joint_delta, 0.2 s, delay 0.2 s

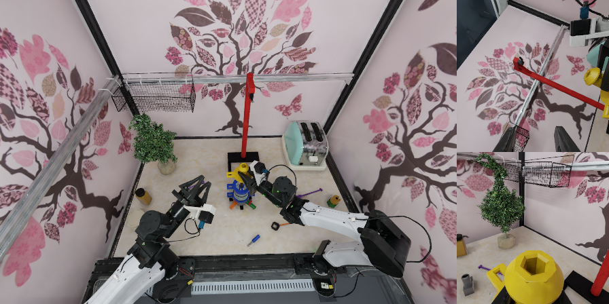R joints 47 77 36 39 2 -2, 298 -6 266, 73 69 -2, 69 -72 4, 30. L joints -39 23 27 11 3 69, 189 140 368, 72 -64 26, -4 -42 -91, 35. Camera -127 63 894, 65 -1 -76, -3 -100 -1

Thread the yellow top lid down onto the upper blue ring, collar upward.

R503536470552508499497 L500500500500500500501
